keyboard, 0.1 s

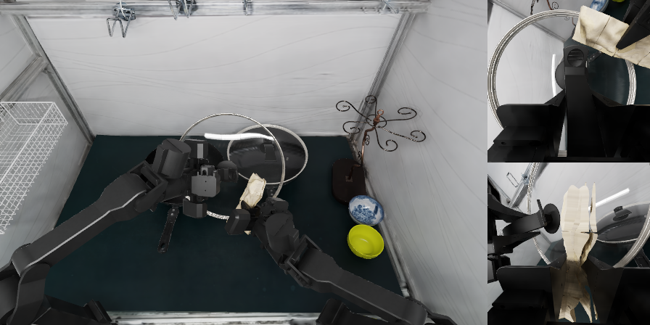R 11 644 400, -47 23 85, 79 53 29, 17. L -78 579 454, 53 56 64, -4 77 -64, 24. Camera 890, 0 76 65, 100 0 0

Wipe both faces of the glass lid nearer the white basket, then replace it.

R> a4 f4 w1 i1 q1 x17 L> x24
